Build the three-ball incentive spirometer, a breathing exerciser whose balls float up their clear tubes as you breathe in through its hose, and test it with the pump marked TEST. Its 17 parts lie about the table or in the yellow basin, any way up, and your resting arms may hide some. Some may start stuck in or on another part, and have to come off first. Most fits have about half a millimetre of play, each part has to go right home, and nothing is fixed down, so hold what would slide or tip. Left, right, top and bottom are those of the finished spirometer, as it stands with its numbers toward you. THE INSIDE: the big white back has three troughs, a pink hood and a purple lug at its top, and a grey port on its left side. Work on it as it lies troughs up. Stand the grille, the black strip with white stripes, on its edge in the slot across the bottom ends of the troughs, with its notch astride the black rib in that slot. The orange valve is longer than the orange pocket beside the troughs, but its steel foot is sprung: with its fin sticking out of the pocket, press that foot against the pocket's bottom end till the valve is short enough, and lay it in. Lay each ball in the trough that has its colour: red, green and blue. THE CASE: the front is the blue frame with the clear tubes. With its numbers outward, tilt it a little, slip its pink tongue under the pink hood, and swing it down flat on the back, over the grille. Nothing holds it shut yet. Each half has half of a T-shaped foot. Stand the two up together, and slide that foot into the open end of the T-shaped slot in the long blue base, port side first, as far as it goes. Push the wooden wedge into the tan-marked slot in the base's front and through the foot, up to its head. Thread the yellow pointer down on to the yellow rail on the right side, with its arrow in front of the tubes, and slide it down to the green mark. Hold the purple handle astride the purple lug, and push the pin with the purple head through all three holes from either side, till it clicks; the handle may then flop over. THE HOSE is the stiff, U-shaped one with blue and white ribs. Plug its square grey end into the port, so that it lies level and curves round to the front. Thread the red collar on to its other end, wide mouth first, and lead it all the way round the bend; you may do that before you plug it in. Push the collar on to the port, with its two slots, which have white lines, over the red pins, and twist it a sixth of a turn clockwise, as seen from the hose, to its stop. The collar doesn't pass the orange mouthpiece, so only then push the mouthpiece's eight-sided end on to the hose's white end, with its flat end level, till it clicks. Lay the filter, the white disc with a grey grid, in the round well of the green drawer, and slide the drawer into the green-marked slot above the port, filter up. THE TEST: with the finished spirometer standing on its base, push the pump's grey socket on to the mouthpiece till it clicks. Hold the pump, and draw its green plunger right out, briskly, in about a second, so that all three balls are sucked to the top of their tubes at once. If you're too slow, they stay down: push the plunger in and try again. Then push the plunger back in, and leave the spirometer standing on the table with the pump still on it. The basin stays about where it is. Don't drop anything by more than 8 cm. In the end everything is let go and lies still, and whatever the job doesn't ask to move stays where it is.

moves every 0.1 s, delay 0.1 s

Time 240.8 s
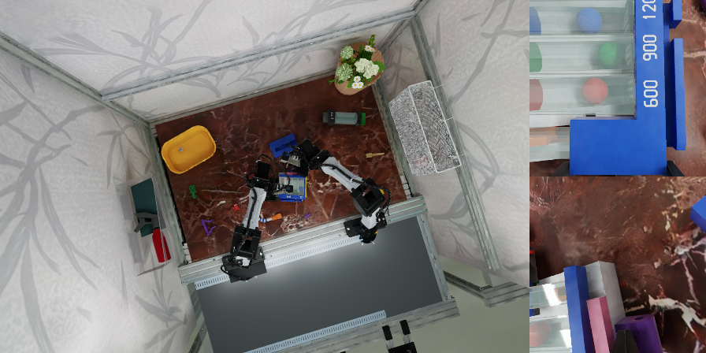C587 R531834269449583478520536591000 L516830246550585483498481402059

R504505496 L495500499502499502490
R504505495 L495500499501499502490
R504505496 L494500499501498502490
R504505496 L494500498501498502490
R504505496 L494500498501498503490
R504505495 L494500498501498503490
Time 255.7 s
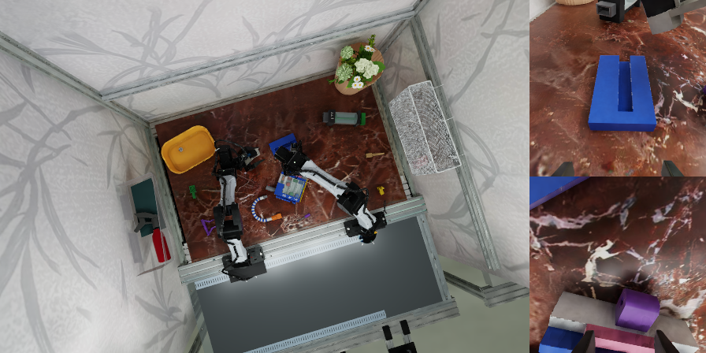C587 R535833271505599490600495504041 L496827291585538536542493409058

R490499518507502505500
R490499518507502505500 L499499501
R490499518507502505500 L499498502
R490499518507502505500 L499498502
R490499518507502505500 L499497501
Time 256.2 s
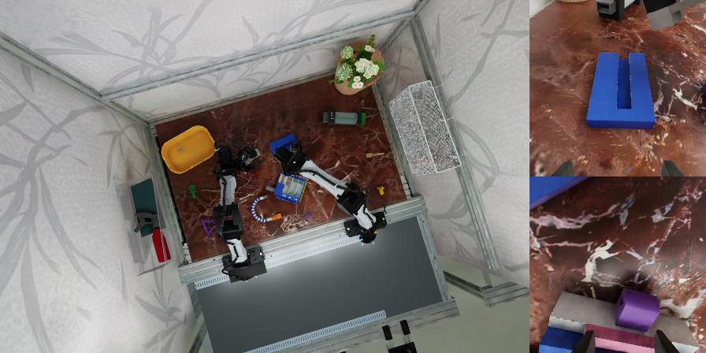C587 R535833271506599490600495504041 L496828291585538536542493410058

R490499518507502505500 L500497501
R490499518507502505500 L500497501
R495495509503501502500 L500497501
R499493501500500501500 L500497501
R499492501 L500497501
R499487502501501501500 L500498501
R500482503501502501500 L500498501
R503482505502509502500 L500498501
R504484509503514503500 L500498501
R502484511504513504500 L500498501
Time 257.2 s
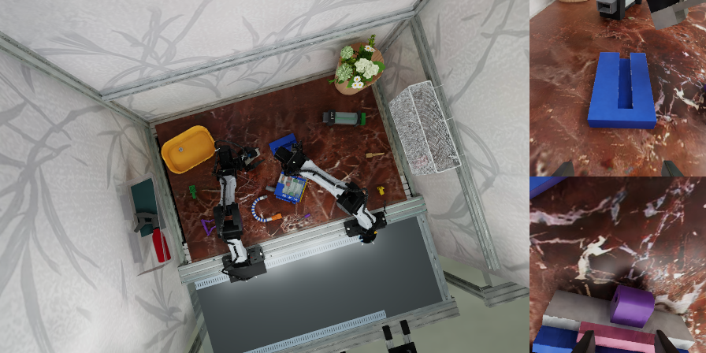C587 R536833270508599488600492501041 L496828291585538537542493410058

R503485512505516505500 L500498500
R504486513506518506500
R504486514506516506500
R506486516506518505500
R507487519506520505500
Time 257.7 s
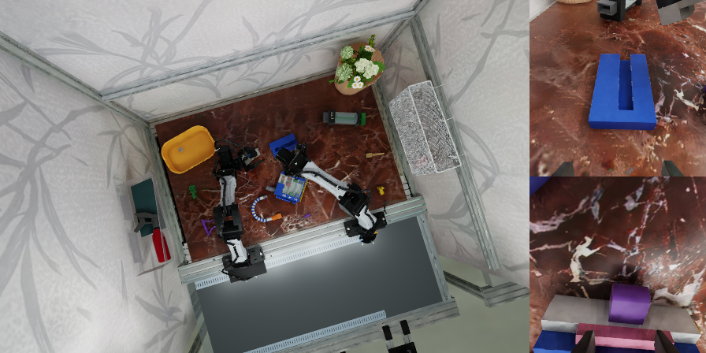C587 R536833270504599489599494486041 L496827291585538537542494410058

R507487519506518505500
R506487520506514504500
R505487520507509503500
R505487519507507503500
R505487520507506503500
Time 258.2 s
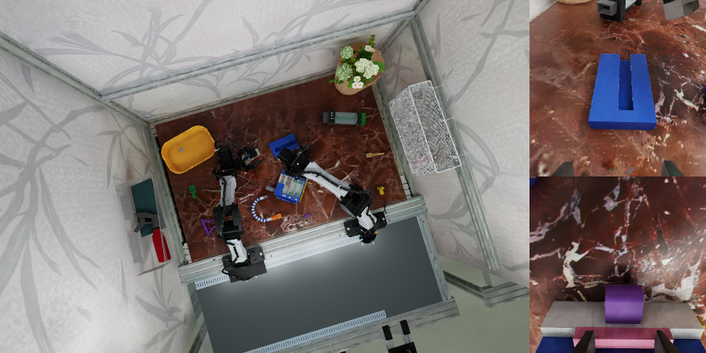C587 R537833270502599489596495474041 L496827291585538537542494410058

R505486520507505503500
R504486520506504503500
R505486520506504503500
R503486518506504503500
R495485511505502505500
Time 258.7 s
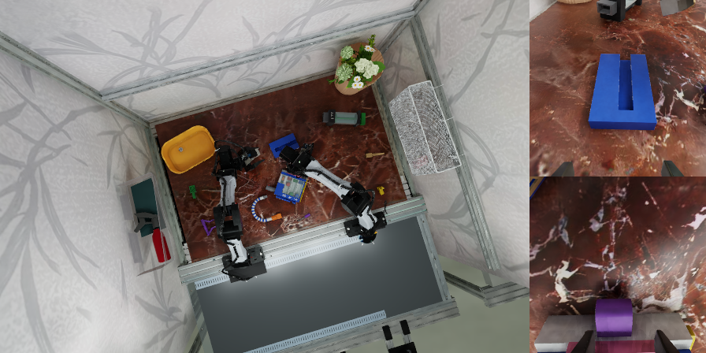C587 R541833273504599491595493470041 L496827291585538537542494410058

R488485503504499506500
R488485501503499506500
R490486500502499505500
R492490499501499504500
R493495498500499503500
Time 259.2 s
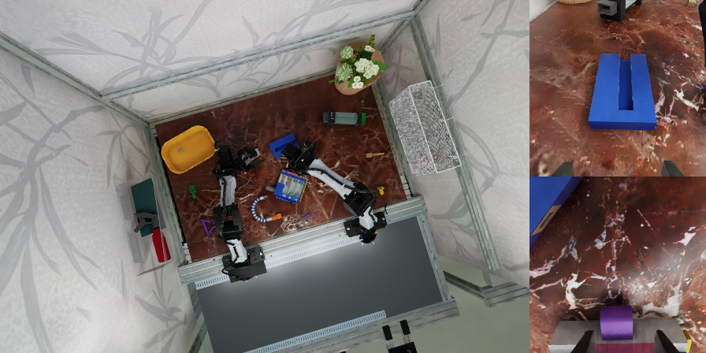C587 R541830276501600495595497467041 L496827291585538537542494410058

R494498498
R496499498
R497499499
hold
hold
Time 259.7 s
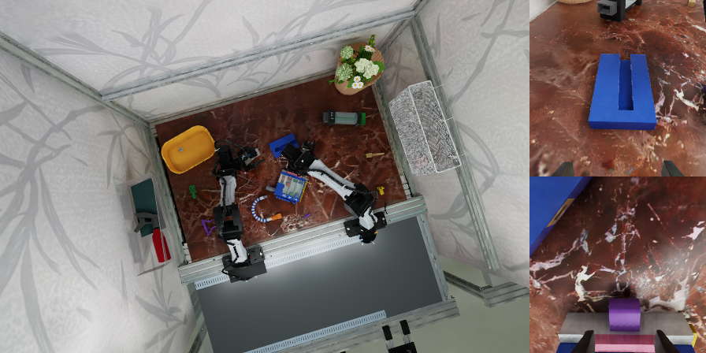C587 R539829276499600495595499468041 L496827291585538537542494410058

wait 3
R500508498
R499516496500499499500
R499521495
R501526494
R503524496499499497500
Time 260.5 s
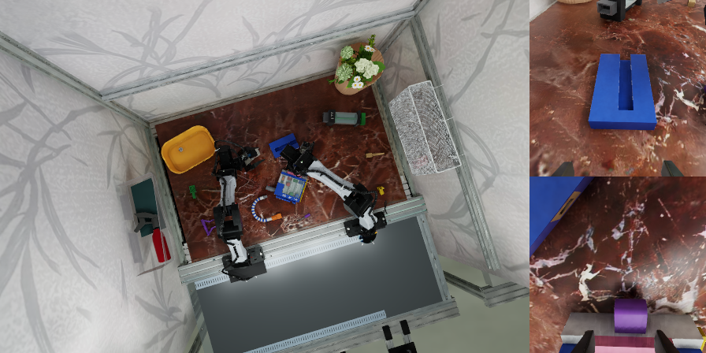C587 R537831275498600495595501469041 L496827291585538537542494410058

R503523498
R504523498499500497500
R506526496498500496500
R507525496498500495500
R507525496498500495500
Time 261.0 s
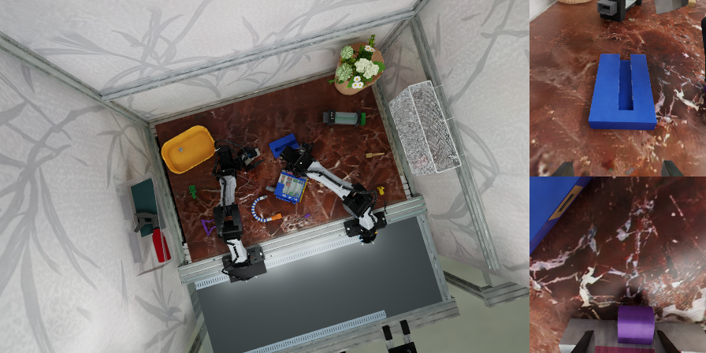C587 R536833275496600497595503470041 L496827291585538537542494410058

R507526496498500495500
R508528496498500495500
R508526496497500495500
R508524497497500495500
R508523497497500495500
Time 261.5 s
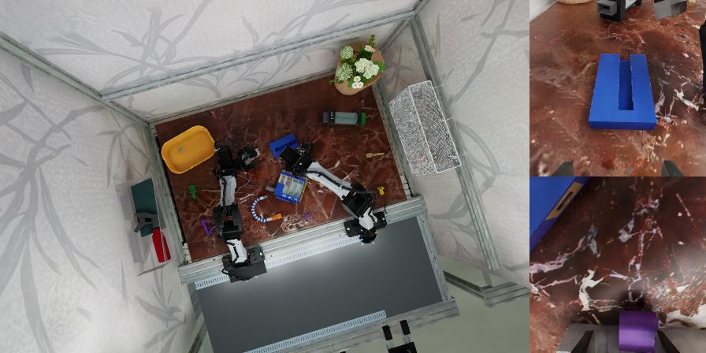C587 R536835275496600497595503470041 L496827291585538537542494410058

R508522496497500495500
R509521496497500495500
R509521496497501495500
R509520496497501495500
R509520496497500494500
R509520495497500494500
R509520496497500495500
R509520496497500495500
R509520496497500495500
R509520496497500494500
R510520495497500494500
R509520495497500495500
R509520496497500495500
R500500500500500500500
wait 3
R500501501500500500475
